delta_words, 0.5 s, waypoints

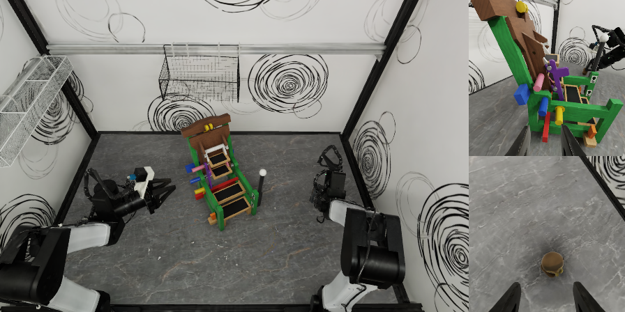R 338 840 520, 23 73 65, 94 1 -35, 52. L -199 715 472, 82 7 56, 57 -5 -82, 33. Camera 897, 1 77 64, 100 -1 0

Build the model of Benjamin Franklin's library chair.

R right 2 up 2 tipaway 0 L left 1 up 9 near 2 tipaway 2 open 1
